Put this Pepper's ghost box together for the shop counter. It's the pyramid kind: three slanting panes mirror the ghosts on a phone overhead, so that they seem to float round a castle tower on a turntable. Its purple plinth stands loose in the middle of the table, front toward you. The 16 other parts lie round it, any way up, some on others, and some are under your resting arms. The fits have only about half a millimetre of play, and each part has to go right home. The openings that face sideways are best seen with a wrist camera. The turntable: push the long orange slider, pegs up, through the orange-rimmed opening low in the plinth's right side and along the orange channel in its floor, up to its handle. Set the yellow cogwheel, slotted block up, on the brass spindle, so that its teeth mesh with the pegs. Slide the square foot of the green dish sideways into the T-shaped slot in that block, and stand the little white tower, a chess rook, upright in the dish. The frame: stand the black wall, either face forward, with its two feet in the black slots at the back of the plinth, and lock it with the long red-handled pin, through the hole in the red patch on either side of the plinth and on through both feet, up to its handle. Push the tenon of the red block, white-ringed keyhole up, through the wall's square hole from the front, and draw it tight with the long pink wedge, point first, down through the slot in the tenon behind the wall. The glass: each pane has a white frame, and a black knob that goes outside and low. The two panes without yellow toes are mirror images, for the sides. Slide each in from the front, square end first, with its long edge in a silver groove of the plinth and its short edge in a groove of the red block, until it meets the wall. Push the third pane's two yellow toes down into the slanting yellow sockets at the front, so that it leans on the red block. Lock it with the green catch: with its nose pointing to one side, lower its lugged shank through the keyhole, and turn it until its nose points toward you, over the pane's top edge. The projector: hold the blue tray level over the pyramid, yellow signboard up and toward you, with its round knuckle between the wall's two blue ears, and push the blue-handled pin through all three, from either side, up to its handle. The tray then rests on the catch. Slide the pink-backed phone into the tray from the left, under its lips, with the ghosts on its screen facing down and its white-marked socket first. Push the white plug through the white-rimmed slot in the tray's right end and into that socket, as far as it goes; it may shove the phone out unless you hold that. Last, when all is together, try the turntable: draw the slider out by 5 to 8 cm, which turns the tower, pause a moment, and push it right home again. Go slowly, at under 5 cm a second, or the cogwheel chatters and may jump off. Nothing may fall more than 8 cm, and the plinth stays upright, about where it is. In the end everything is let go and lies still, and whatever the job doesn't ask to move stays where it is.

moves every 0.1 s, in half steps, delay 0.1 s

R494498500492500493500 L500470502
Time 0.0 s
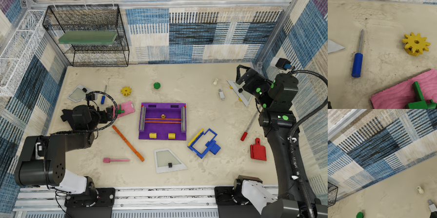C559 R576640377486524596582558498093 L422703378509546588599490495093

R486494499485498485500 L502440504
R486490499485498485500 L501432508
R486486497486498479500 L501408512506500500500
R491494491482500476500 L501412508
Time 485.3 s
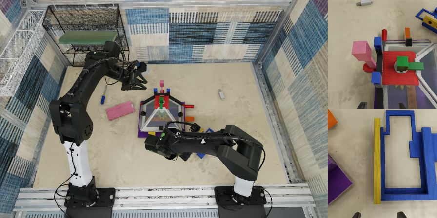C559 R525709332543579543572499430033 L479671385578563504498508400027

R510538523
R508532521
R507528519
R507526519
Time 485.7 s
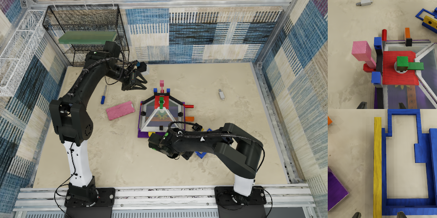C559 R527713334543579543572499431033 L479671385578563504498508400027

R507524517
R509522515
R511522515
R511520513
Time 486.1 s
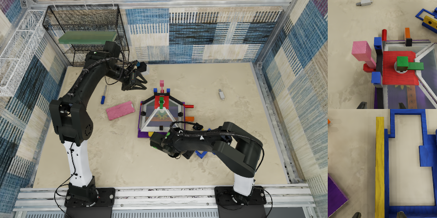C559 R528716336542580543572499431033 L479671385578563504498508400027

R507516511
R503512508
R504510506
R504510506
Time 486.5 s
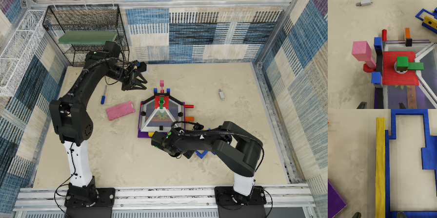C559 R529717337542580544573500431033 L479671385578563504498508400027

R506508504
R502504504
hold
hold
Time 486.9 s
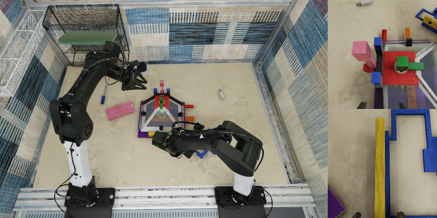C559 R529718337542580544572500431033 L479671385578563504498508400027

hold
hold
R500500500500502500467
R500500502500500500467
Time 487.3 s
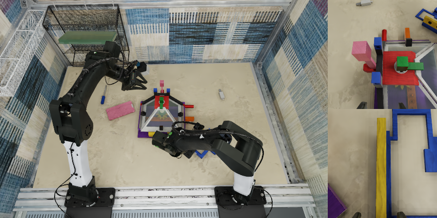C559 R529718337542580544573500431023 L479671385578563504498508400027

R500500502500500500487
R500500502500500502493
R500500500500500500493
R498500500500500500493
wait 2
R498476500
R496454500
R490420505494488502493
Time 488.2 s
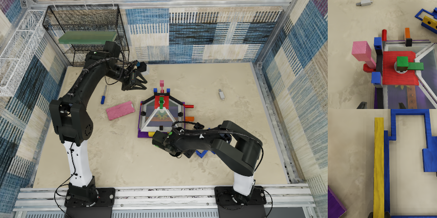C559 R529718338542579544572500431008 L479671385578563504498508400027

R485394509490480505493
R481388511485466507493
R481400511479458506493
R482420505476450504493
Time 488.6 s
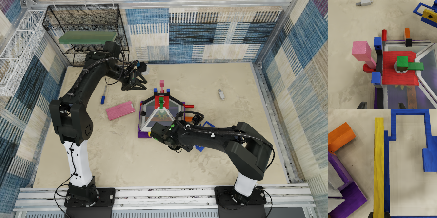C559 R526705341535581546579501438008 L479671385578563504498508400027

R480430504476446504493
R476430502477444508493
R472424502479442512493
R472422502483442515493
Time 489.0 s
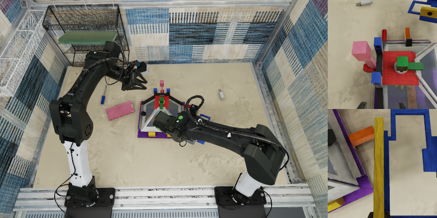C559 R524696343525587544591495458008 L479671385578563504498508400027

R472420500485440515493
R472420498489438515493
R472418496493438517493
R474414496497438518493
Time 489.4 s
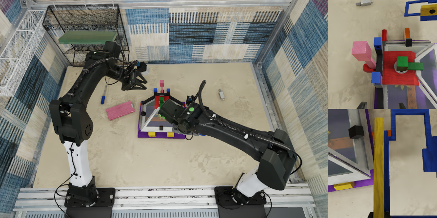C559 R522687344510591541599496484008 L479671385578563504498508400027

R474410494501438518493
R474408494504438520493
R475408492508436521493
R477416490509436519493
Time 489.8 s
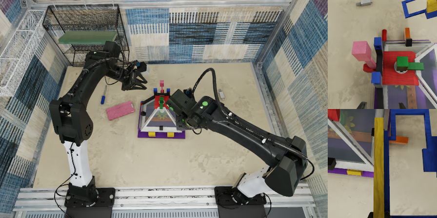C559 R520678344498592540600499507008 L479671385578563504498508400027

R479422490511436517493
R479440490509436517493
R481454488507436515493
R473462490507434517493
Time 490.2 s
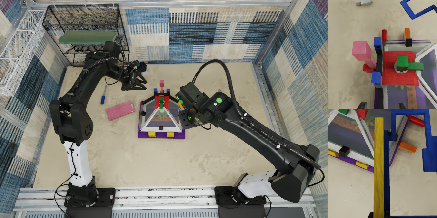C559 R520671344485591538594502534008 L479671385578563504498508400027

R462464493507434519493
R446460498506434525493
R433454505508434529493
R425450512510434531493
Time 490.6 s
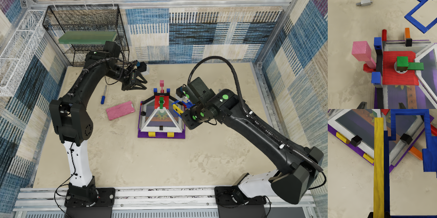C559 R519670343473592529580504560008 L479671385578563504498508400027

R421452516510434531493
R430454517512434529493
R438456517514434527493
R453458516518434525493
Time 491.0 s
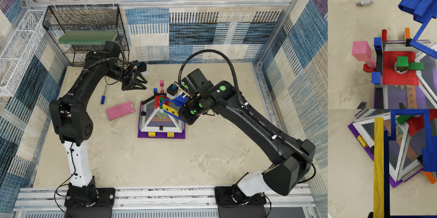C559 R513668346461590520560509580008 L479671385578563504498508400027

R461460515518434524493
R465462511518434524493
R467464511518434524493
R469476518518436525493
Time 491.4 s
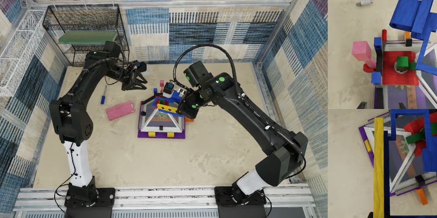C559 R510667349453587513536506593008 L479671385578563504498508400027

R470488526520438528493
R470500524516452525493
R470502520512464523493
R467496515512476523493
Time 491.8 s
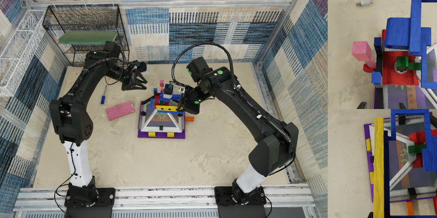C559 R511671354449586505514503599008 L479671385578563504498508400027

R469496514508482523493
R471498512506488523493
R473498510504490520493
R473496508502492520493
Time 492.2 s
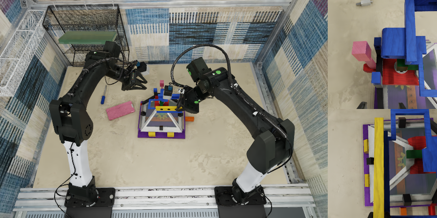C559 R510674355447585504508500600008 L479671385578563504498508400027

R473494510502492520493
R475496510502492520493
R475494506503494518493
R476490504503494518493
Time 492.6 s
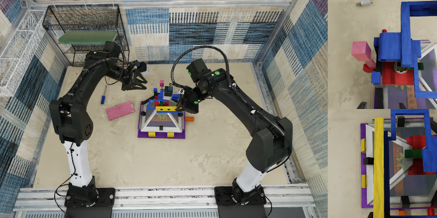C559 R510676357447584504507500600008 L479671385578563504498508400027

R476486502501494518493
R476484502501494518493
R476484500501494518493
R476482502501496518493
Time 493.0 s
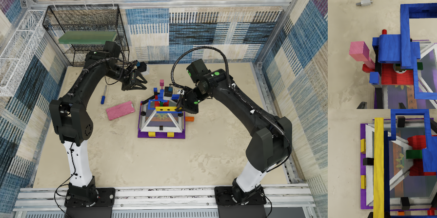C559 R509677357446584504507500600008 L479671385578563504498508400027

R480484500501496516493
R484486499501496512493
R490490497499498508493
R494494496
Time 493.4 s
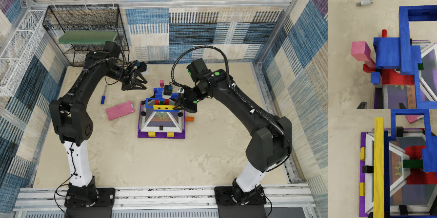C559 R507675358441581504505499600008 L479671385578563504498508400027

R498496496
hold
hold
hold
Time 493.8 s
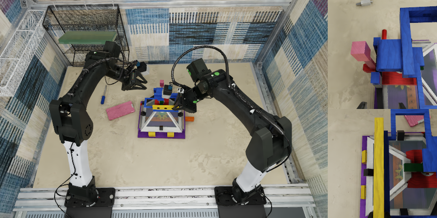C559 R507675357439580503505500600008 L479671385578563504498508400027

R500496498499500492493
R498494500497500488493
R500490502495500482493
R504492504496500478493
R506502500496500478493
R508508497496500480493
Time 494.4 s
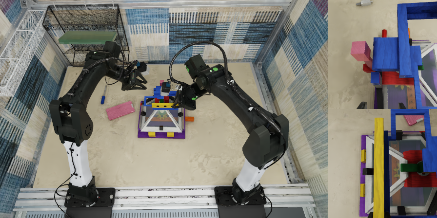C559 R506673359443582502504501600008 L479671385578563504498508400027

R510514501497502484493
R510514505499502488493
R508512507501502490493
R505512508501502492493
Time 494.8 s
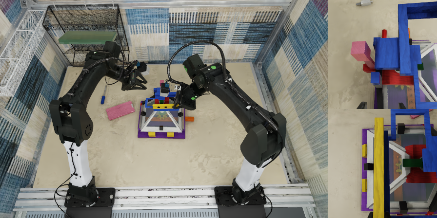C559 R507674358447585501505502600008 L479671385578563504498508400027

R502512506501500492493
R498512504501500492493
R496512504501500492493
R496508504500500494493
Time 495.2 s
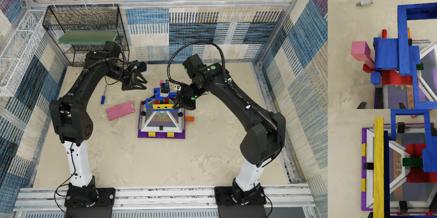C559 R507674358447585500505503600008 L479671385578563504498508400027

R497510508500500498493
R501512510502502502493
R501516510502502506493
R501520508501500512493
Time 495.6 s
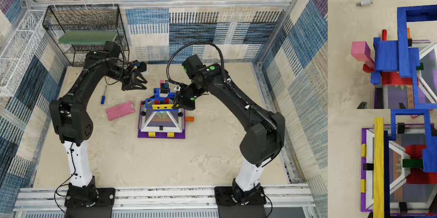C559 R506675359447585500505503600008 L479671385578563504498508400027

R502512506503500514493
R502510502503500514493
R502506502503498510493
R502502504503500508493
